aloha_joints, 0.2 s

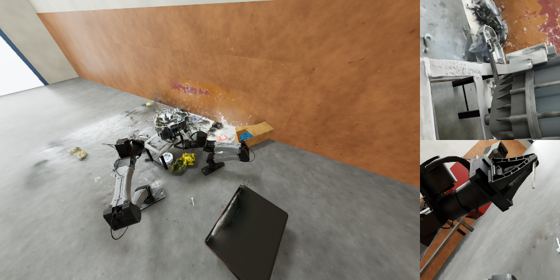R joints 48 25 18 15 -25 54, 121 -25 297, 30 95 13, 64 -10 -77, 40. L joints -13 39 46 -25 15 -60, 261 158 305, 84 -45 -30, 4 -50 86, 8. Camera -491 77 903, 61 -38 -69, -52 -85 0
[-0.220, 0.687, 0.803, -0.434, 0.260, -1.048, 0.08, 0.830, 0.433, 0.312, 0.262, -0.431, 0.937, 0.43]

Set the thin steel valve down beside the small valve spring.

[-0.101, 0.806, 0.873, -0.509, 0.241, -1.008, 0.00, 0.811, 0.417, 0.302, 0.249, -0.447, 0.948, 0.44]
